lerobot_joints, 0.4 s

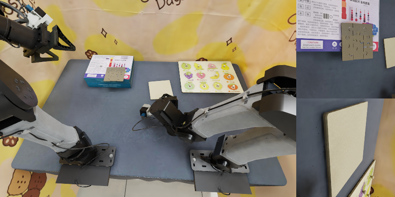R joints 63 84 16 24 47 -57, 234 -54 46, 87 9 -48, 47 11 88, 50. L joints 34 88 92 -87 36 25, 283 315 257, 41 -42 -81, 1 -88 47, 91. Camera -88 3 558, 54 4 -84, 5 -100 -1
{"right_j1.pos": 62.8, "right_j2.pos": 84.3, "right_j3.pos": 15.7, "right_j4.pos": 23.6, "right_j5.pos": 47.0, "right_j6.pos": -57.0, "right_grip.pos": 54, "left_j1.pos": 34.4, "left_j2.pos": 87.7, "left_j3.pos": 92.0, "left_j4.pos": -87.0, "left_j5.pos": 35.5, "left_j6.pos": 25.5, "left_grip.pos": 99}

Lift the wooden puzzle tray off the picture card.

{"right_j1.pos": 64.1, "right_j2.pos": 80.1, "right_j3.pos": 17.5, "right_j4.pos": 20.0, "right_j5.pos": 49.1, "right_j6.pos": -56.0, "right_grip.pos": 54, "left_j1.pos": 34.4, "left_j2.pos": 87.7, "left_j3.pos": 92.0, "left_j4.pos": -87.0, "left_j5.pos": 35.5, "left_j6.pos": 25.5, "left_grip.pos": 100}
